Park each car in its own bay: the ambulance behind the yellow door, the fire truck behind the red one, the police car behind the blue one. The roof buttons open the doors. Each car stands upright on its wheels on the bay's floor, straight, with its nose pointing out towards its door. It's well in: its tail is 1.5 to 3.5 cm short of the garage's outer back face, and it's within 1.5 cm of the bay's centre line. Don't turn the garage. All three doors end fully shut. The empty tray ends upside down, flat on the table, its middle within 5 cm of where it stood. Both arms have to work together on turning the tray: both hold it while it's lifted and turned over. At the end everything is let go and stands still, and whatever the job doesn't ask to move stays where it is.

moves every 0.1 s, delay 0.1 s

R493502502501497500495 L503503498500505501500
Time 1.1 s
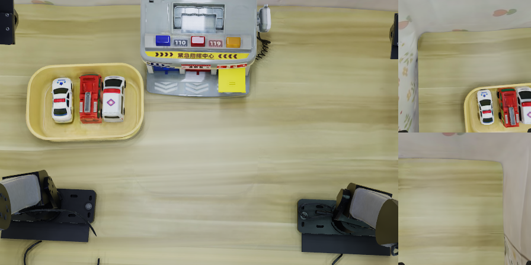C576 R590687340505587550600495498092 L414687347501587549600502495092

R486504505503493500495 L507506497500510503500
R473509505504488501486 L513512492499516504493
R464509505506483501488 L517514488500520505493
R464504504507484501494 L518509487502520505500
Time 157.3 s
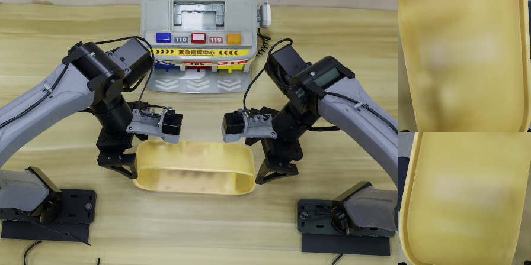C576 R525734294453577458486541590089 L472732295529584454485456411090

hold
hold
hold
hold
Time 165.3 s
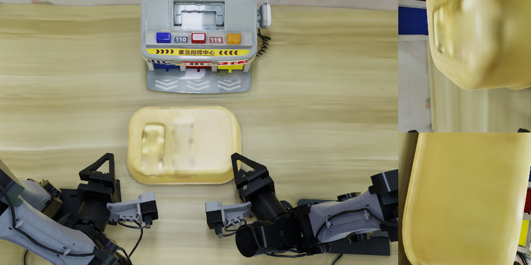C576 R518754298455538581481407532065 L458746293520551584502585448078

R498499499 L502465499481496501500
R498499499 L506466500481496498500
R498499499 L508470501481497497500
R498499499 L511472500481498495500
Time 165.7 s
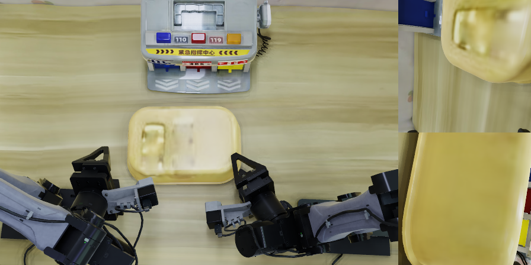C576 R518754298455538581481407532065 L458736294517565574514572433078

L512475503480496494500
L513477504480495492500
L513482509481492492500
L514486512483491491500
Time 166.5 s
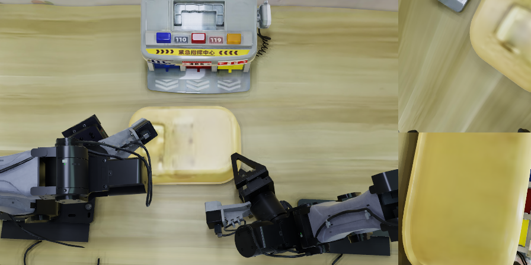C576 R518754298455538581481407532065 L457728305500584554550547427078

R492500500 L515481532491489482500
R487499500 L515480534494490482500
R486499500 L517481525497497484500
R482500501 L518480523500500485500
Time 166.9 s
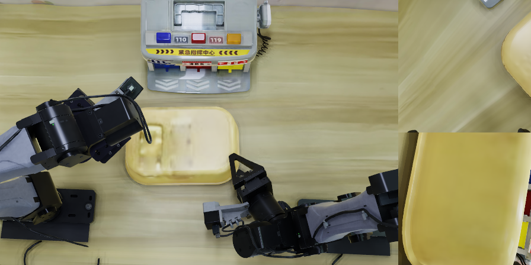C576 R517754297455538581480407532065 L453727315495589545571535439078

R480500502 L517479523501501485500
R478500502 L515478525502500486500
R480500501 L516478524503501487500
R483500501 L517479521504503487500
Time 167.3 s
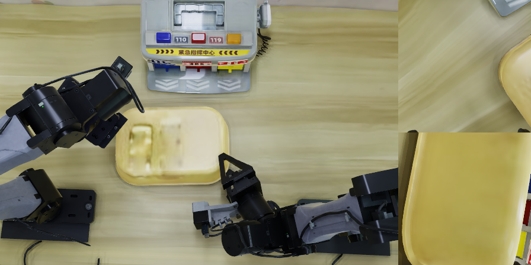C576 R512754298455538581480408532065 L452725320497591541579528445078

R487500502 L518480518505504488500
R489500502 L518479518506505489500
R490500502 L518479518506505489500
R489500502 L516478520506504489500
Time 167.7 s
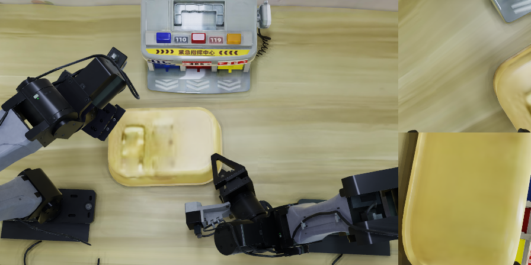C576 R508754298455538580479408533065 L451725322498592540582524448078

R489500503 L515478520506504490500
R490500503 L516478520507504490500
R493501503 L518479517507506491500
R495501503 L519480515507507491500
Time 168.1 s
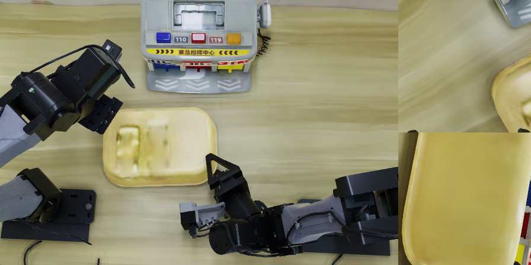C576 R506754297454539580479408533065 L450724324498592539585522451078

R497501503 L519480514507507491500
R497501503 L518480514507507492500
R497500503 L518480514507507492500
R497500503 L518480514507507492500
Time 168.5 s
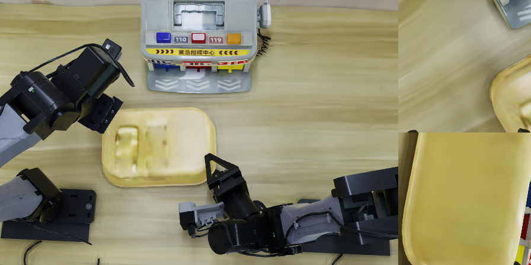C576 R505754297454539580479408533065 L450724325499592539585521451078

R498500503 L515483512507506493500
R499500502 L510489508505504495500
L506494504503503498500
L503496502
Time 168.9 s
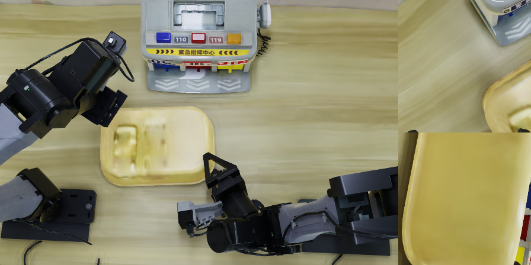C576 R505754298454538580480408533065 L454720328506590543583519448078

L501497501
hold
hold
hold
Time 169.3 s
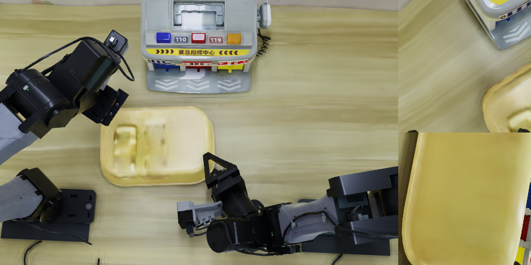C576 R504754298454538580480408533065 L455720328508589544583519447078

R495499501
R490499502500499501490
R481499506500500501490
R474499508
R469499508500500500490
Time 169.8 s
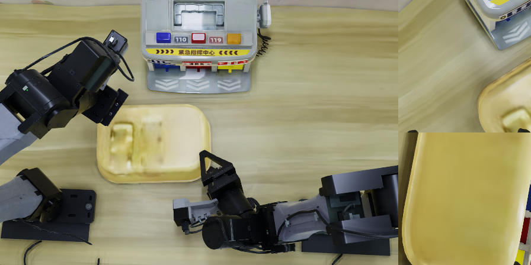C576 R502754300455538581480408533065 L455719328508589544583519447078

R468499506
R467499503500499499490
R467500501
R467500500
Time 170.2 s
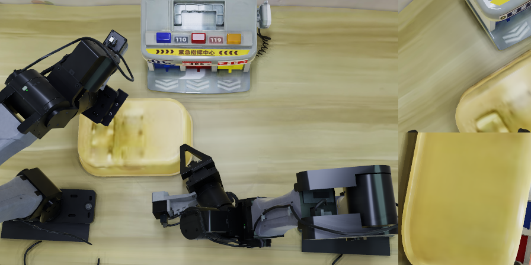C576 R491754302456538581481408533065 L455719328508589545583519447078

R468501500500500499490
R469501501
R470501501
R471501504
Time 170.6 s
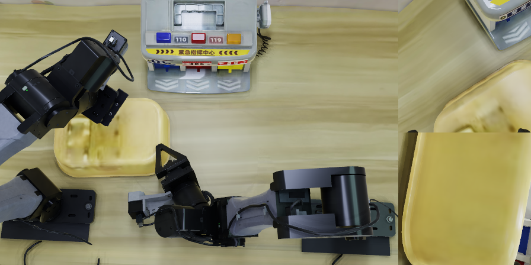C576 R479754303455538581481408533065 L455719328508589545583519447078

R471501506
R472501510
R476501512
R484501511
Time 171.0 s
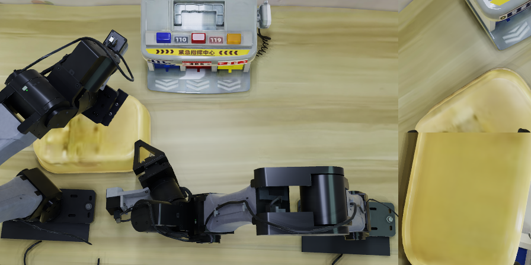C576 R469754305455538581481408533065 L455719328508589545583519447078

R491501512
R495501513500500499490
R496501513
R497502512
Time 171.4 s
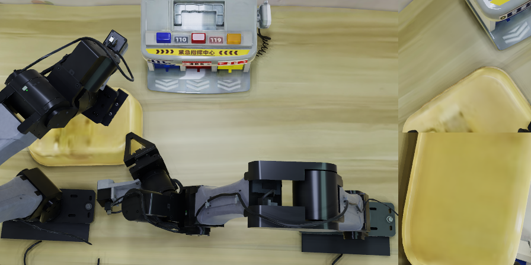C576 R465754309455539580481408534065 L455719328508589545583519447078

R497502510501501500490
R498502507
R498502508
R499502509
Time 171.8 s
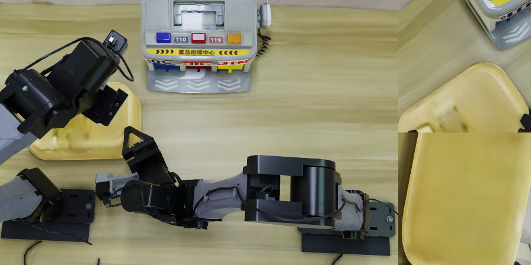C576 R465754312455539580481408534065 L455719328508589545583519447078

R499502510
R500502508
R500502505
R500502502
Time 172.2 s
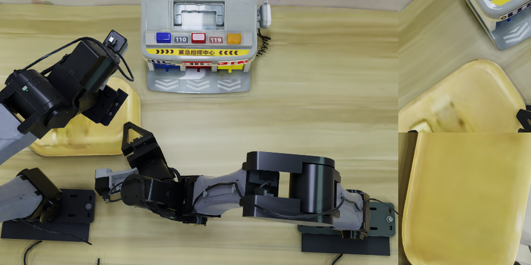C576 R464754314455539580481408534065 L455719328508589545583519447078

R501502502
R501502502
R501502502
R501502501
R501501501
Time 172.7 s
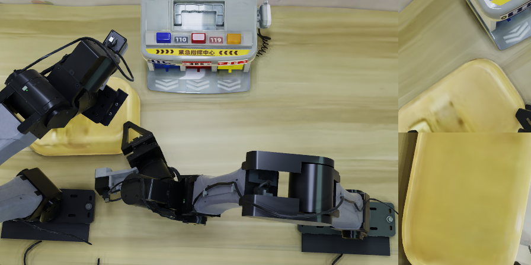C576 R464754314455539580481408533065 L455719328508589545583519448078

hold
hold
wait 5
R502499500500502500505
R502498500
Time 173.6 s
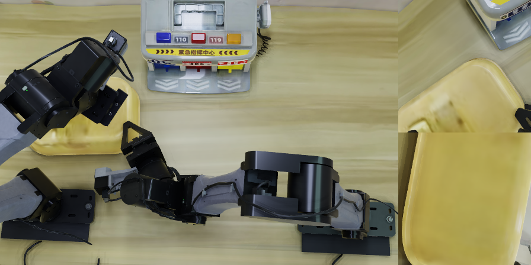C576 R464754314455539581481408533065 L455719328508589545583519448078

R502498500500501500514
R502498500500501499512
R507497500500504500508
R514500500500506500500
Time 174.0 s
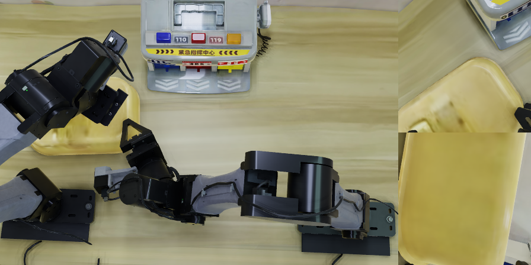C576 R464754315457538582481408533076 L455719328508589545583519448078

R522498499500510499500
R529497497501512498500
R535488492500510497500
R537480488500507497500
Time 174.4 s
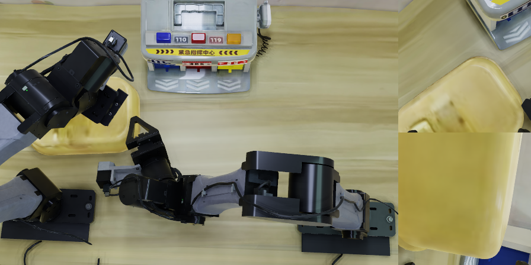C576 R469754316464538585485408535077 L455719328508589545583519448078

R540467485500504498500
R537455485
R527452488501501506500
R519458490502501507500
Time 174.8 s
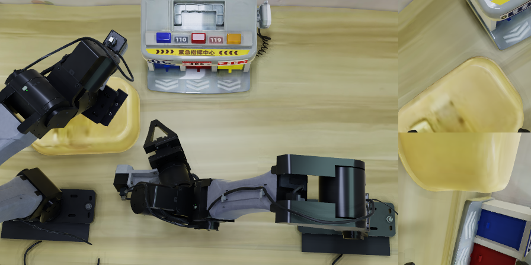C576 R480748313470542586480409537077 L455719328508589545583519448078

R513474493502501505500
R508484494502500504500
R505487495502500504500
R503485495502500506500
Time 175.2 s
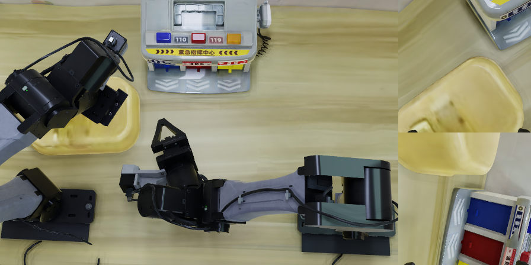C576 R483744312471541586481409537077 L455719328508589545583519448078

R501483495502500506500
R501483495502500507500
R500484496501500506500
R500489499501500505500
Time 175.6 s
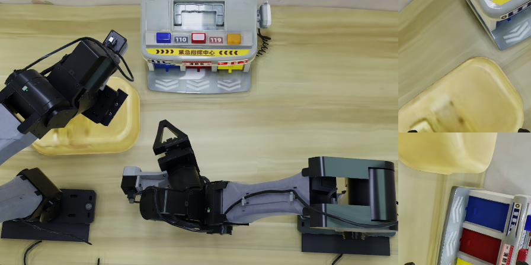C576 R484742311470540587482408536077 L455719328508589545583519448078

R499494500500500503500
hold
R498499500
R498499500
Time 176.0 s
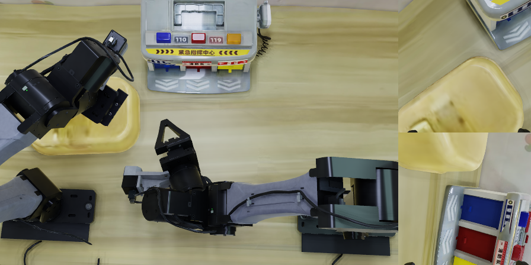C576 R484740311469539587484408536077 L455719328508589545583519448078

R498499500
hold
hold
hold
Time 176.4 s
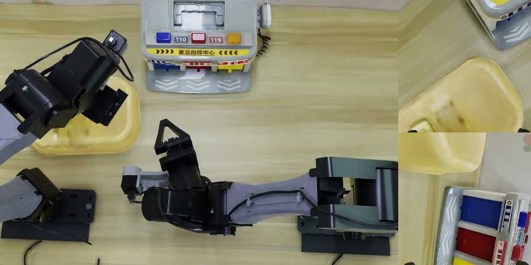C576 R484740311469539587485408536077 L455719328508589545583519448078

hold
hold
hold
hold
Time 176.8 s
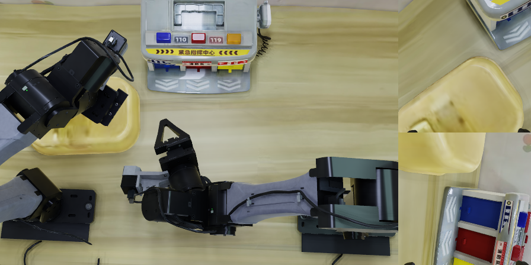C576 R484739311469538587486408536077 L455719328508589545583519448078

hold
hold
hold
hold
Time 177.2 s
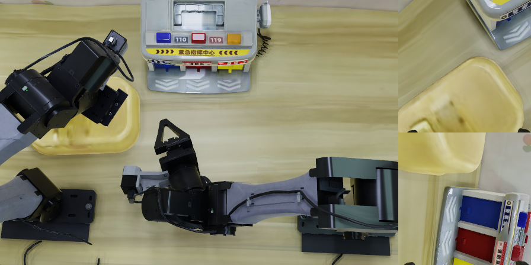C576 R484739311469538587486408536077 L455719328508589545583519448078

hold
hold
hold
hold
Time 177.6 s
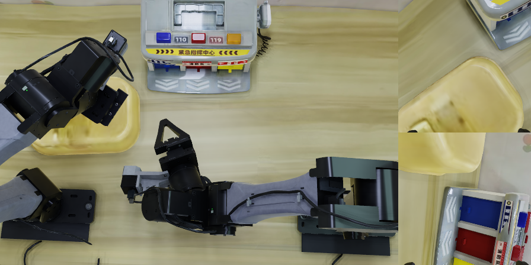C576 R484739311469538587486408536077 L455719328508589545583519448078

done
